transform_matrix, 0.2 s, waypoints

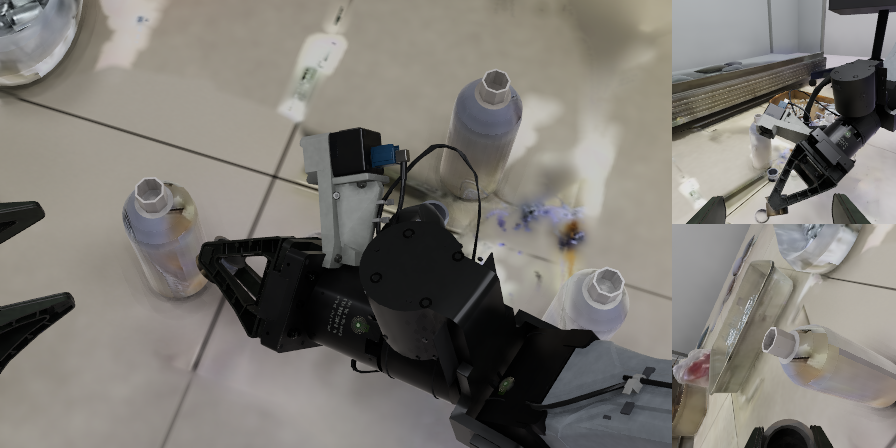R 249 77 148, 47 84 -29, 34 -47 -81, 26. L 198 170 261, 39 -92 1, -92 -39 -2, 58. Camera -4 -2 751, 42 1 -91, 1 -100 0
right matrix: 0.813 0.345 0.470 0.249 -0.283 -0.472 0.835 0.077 0.509 -0.812 -0.286 0.148; gripper: 0.026
left matrix: -0.019 -0.919 0.394 0.198 0.001 -0.394 -0.919 0.170 1.000 -0.017 0.009 0.261; gripper: 0.058

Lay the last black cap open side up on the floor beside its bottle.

right matrix: 0.723 0.516 0.460 0.246 -0.114 -0.568 0.815 0.080 0.681 -0.642 -0.352 0.126; gripper: 0.000
left matrix: 0.009 -0.916 0.400 0.199 0.000 -0.400 -0.916 0.173 1.000 0.009 -0.004 0.255; gripper: 0.059
